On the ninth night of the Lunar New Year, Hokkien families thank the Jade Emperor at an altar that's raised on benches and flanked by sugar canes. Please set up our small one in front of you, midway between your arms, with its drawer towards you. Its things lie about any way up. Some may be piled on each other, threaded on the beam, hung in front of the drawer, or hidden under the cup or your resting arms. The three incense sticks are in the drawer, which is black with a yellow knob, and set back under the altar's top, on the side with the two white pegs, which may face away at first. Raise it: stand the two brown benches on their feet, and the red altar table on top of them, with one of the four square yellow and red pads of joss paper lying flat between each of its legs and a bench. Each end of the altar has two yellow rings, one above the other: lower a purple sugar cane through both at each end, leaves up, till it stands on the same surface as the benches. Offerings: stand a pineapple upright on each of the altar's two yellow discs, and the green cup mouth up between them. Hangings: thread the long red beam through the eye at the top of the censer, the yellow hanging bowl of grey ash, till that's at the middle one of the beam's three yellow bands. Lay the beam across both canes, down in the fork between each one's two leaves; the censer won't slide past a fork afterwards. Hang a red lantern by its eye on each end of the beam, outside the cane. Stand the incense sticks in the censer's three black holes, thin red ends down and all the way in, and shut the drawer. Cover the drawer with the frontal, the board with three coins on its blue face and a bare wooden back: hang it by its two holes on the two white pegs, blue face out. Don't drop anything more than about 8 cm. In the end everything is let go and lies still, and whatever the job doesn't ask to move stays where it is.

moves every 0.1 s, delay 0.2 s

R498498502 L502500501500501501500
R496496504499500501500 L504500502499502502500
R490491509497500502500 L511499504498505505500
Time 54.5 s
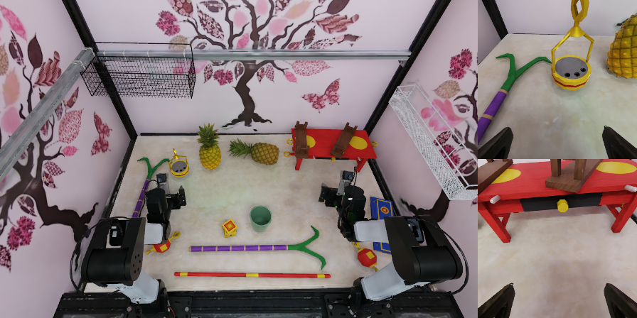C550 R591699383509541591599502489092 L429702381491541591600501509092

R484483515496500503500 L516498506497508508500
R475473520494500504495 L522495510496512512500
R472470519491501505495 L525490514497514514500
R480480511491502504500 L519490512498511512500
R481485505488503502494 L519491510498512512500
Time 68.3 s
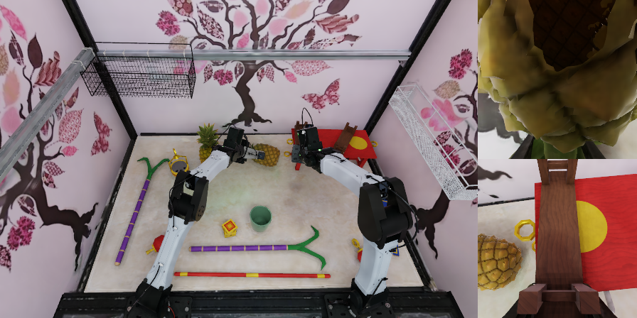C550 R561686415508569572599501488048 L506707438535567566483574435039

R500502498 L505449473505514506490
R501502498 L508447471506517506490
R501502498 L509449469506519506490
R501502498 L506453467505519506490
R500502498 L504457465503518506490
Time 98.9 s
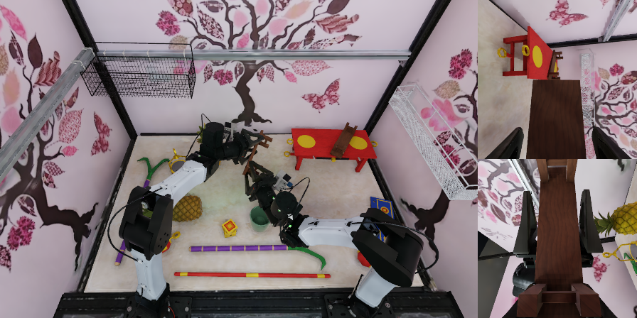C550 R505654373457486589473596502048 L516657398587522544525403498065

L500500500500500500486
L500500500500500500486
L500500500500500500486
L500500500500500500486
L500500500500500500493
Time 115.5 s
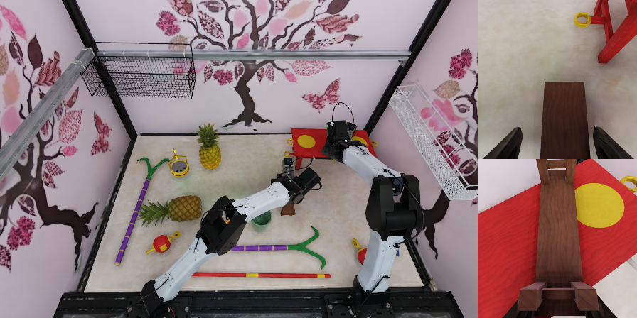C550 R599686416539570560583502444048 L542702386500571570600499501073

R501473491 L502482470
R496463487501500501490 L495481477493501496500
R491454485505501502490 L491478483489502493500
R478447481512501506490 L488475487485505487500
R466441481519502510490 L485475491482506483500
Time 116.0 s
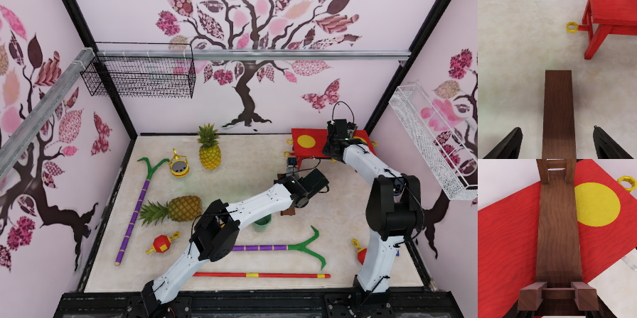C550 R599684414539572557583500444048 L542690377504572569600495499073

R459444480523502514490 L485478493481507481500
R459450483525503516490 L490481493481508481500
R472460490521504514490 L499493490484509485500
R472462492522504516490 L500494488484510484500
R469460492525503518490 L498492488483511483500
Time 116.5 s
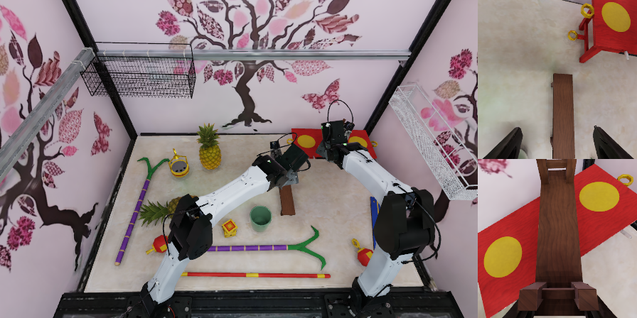C550 R585673406531566569582518446048 L532675379522579557596473500073

R475463492521502515490 L501494489487510486500
R471457493523501517490 L498485493488510483500
R469454493525501520490 L497481491488511481500
R464457488526500523490 L494476491488513477500
R459456486526498525490 L490470493488513475500
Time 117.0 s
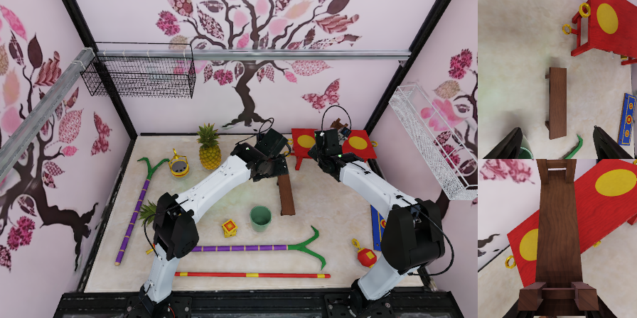C550 R575669403523558579577538450048 L527669378540581544590456500073

R461454487526498526490 L490467492491514473500
R464453488525497526490 L494464492493515472500
R473457492521498522490 L502475490495514478500
R473458491520497522490 L503471492497515477500
R472459489520496523490 L501469492499516477500
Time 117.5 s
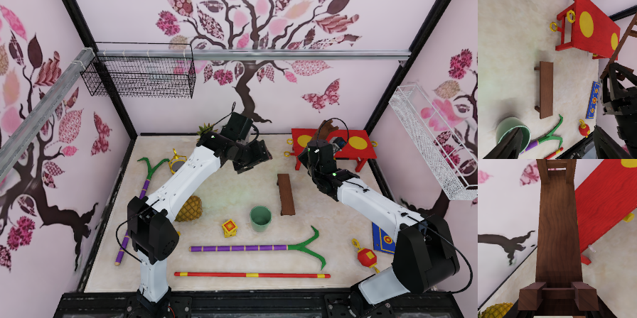C550 R561664397509544589568563462048 L515656379563570534574433501073

R474462488518495521490 L501473492499515479500
R472459487518494522490 L495467494502514478500
R471457486519493524490 L494463492504515477500
R474460487517494522490 L497468492503515479500
R471459484517492523490 L496467493505515480500
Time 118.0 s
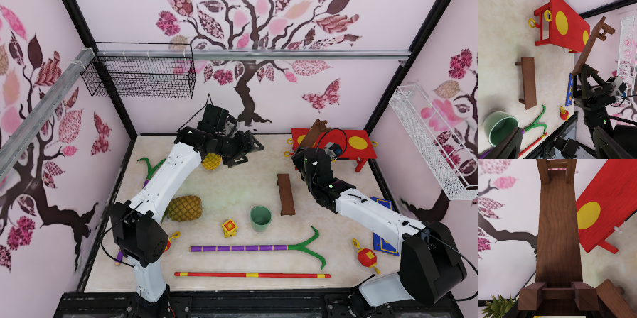C550 R553661393500534594557577472048 L510647378577557527560420498073

R469457482518491526490 L496468492505516480500
R465456477518489528490 L496472491505515481500
R464454475518487530490 L495474491506514483500
R465452474518487531490 L502483492503512487500
R466452473518486532490 L507490494501511490500
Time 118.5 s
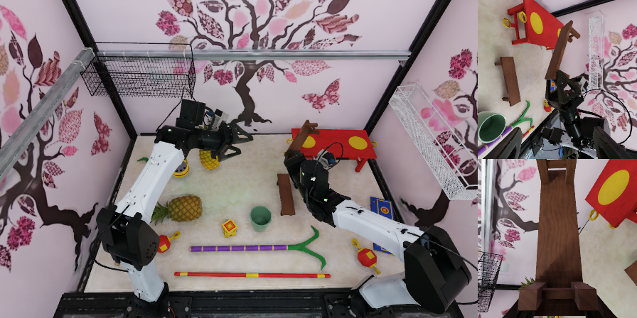C550 R542658388486522597541590486048 L503637378589540522543410491073

R466451471517485532490 L509495496500509493500
R467450469516484532490 L509498498500508494500
R468451467515483532490 L508499499500507495500
R468453466514481532490 L508499500501506496500
R470457466513481530490 L507500501501506496500
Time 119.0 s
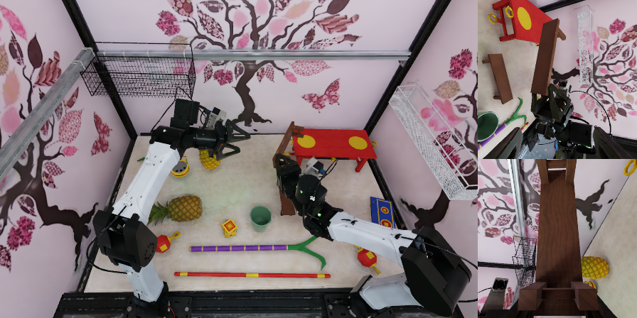C550 R529653379469504595515599501048 L502633376592534518537408489073

R473462469511482527490 L507500501501506496500
R478468474509485522490 L507500501501506496500
R483470476508486519490 L507500501501506496500
R486471478507487517490 L507500501501506496500
R488472479507488516490 L507500502501505497500
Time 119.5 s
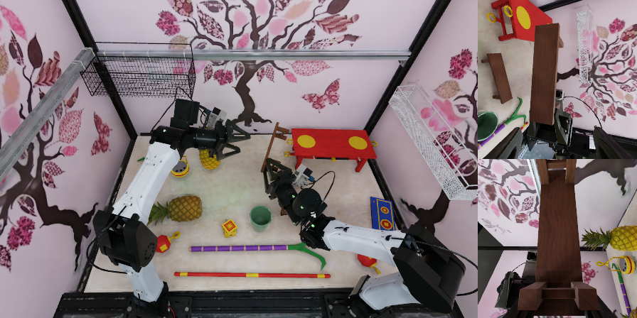C550 R518647370455485588486599509048 L502633376593534517536407489073

R489475481506490513490 L505501503500503498500
R491478482506490511490 L504500502
R492479483506491510490 L503497501
R492479483506491510490 L503497500
R492481484505491509490 L502497500
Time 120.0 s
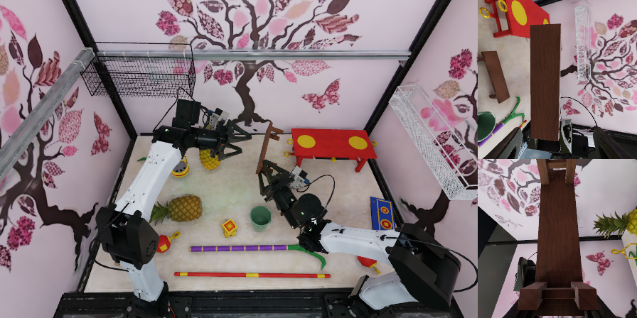C550 R515644366451478584475596511048 L503634376594532514534407488073

R494478486505492509490 L502497501
R496477487505493508490 L502497501
R497478488505494507490 L502497501
R497480488505494506490 L502498501
R497480489505495506490 L502499501
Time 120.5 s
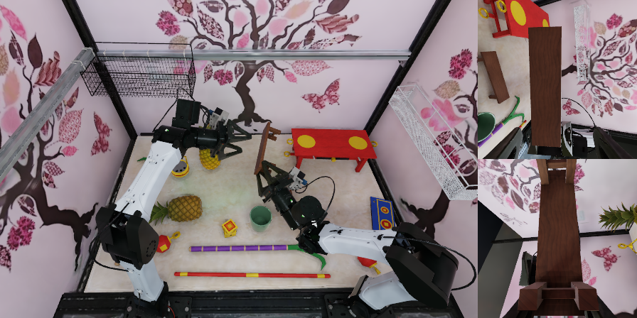C550 R514642365450475583470595511048 L503634376594532514533407488073

R497481489505495505490 L502500501
R497481490505495505490 L502500501
R498482490505495505490 L502500501
R498482490504495505490 L502500501
R498482490504495505490
R498483491504495505490
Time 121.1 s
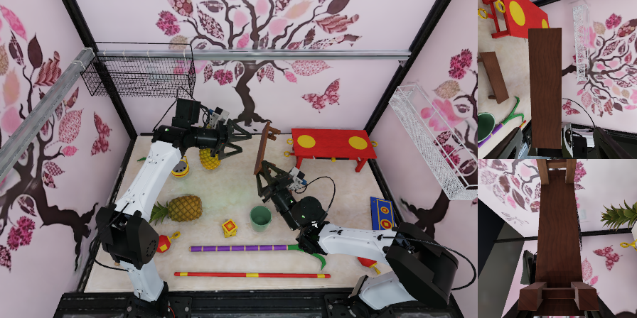C550 R513642364450474582469595511048 L503633377594531514533406488073

R498483491504495504490
R498483491504495504490
R498483490504495504490
R498483491504495504490
R498483491504495504490
R498483491504495504490
R497475486507493506490
R496467481509491508490
R497468482508492508490
R499472485507493507490
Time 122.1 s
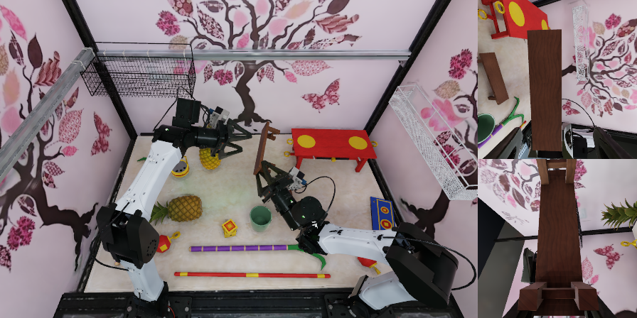C550 R513641364448472581468594512048 L504633377594531514533406487073

R501478489505496506490
R502482493504497505490
R503486495503498504490
R503488496502499503490
R503491498502500502490
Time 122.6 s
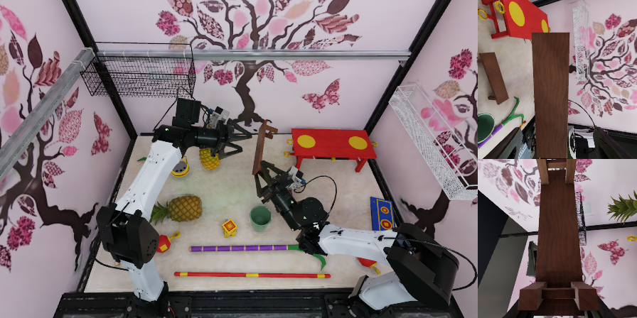C550 R512639362447470579467593512048 L504633377594531514533406487073

R503493499501500502490
R503492499
R502492498
R502492498
R502492498
R502492498
R502492497
R501492497
R501492498
R502492498
R502492498
R502492498
R501492497
R501492497
R501492498
R502492498
R502492498
R502492498
R502492498
R502489497502499502490
R503486495503499503490
R503486495503499503490
R503486495503499503490
R502489497502500502490
R502492498
R502494498
R502494499
R502494498
R502494498
R501494498
R501494498
R502494499
R501494498
R501494498
R501494498
R501494498
R501494498
R501494498
R501495499
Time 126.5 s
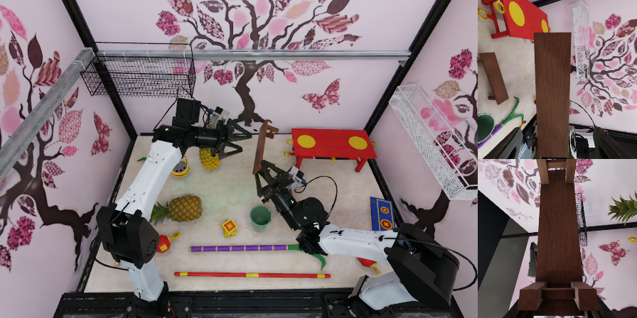C550 R513639362447470579466593513048 L504633377594531514533406487073

R501496499
R501497499
R501497499
R501497499
R500497499
R500497499
R500497499
R500497499
R500497499
R500497499
R500498499
R501497499 L504502500500501499500
R500498499 L508504501
R500498499 L515508502500502499500
L521512502
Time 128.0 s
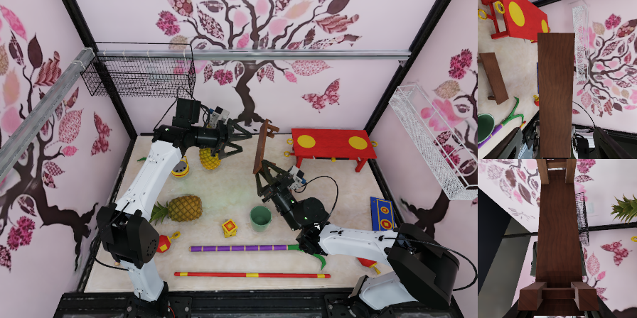C550 R513638362448469579465593514048 L504633377594531514532406487073

L524515503
L521515505
L515513507
L511511508
L509511507
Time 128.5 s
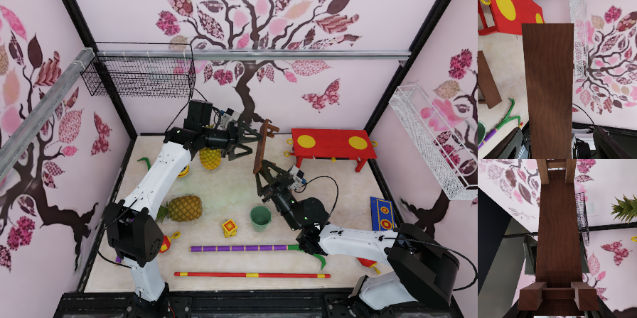C550 R513638362448468579465593514048 L512635377595529510530406485073

L510511506
L510512505
L508512505
L507512505
L507512505
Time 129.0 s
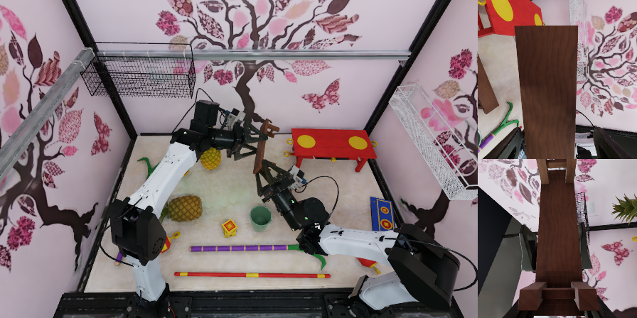C550 R513638362448468579465593514048 L516636377595529511530406485073

L506512505
L504511504
L502510504
L500509504
L500509503
